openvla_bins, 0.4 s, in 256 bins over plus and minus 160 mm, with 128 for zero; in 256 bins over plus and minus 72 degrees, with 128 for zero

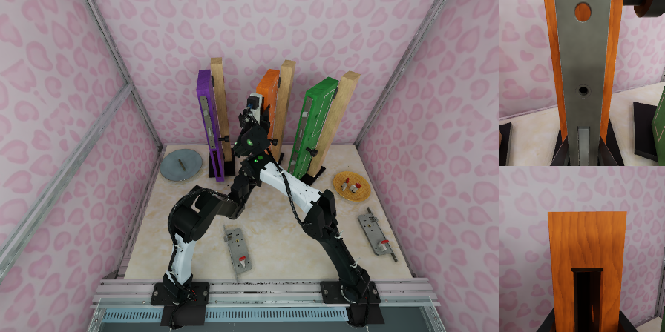R 46 -208 724, 37 -85 38, 92 30 -24, 40. L 34 -7 927, 37 -73 58, 93 29 -24, 20. Camera 883, 0 -63 -78

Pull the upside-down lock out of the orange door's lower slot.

128 128 128 128 128 128 0 122 124 98 137 132 124 0
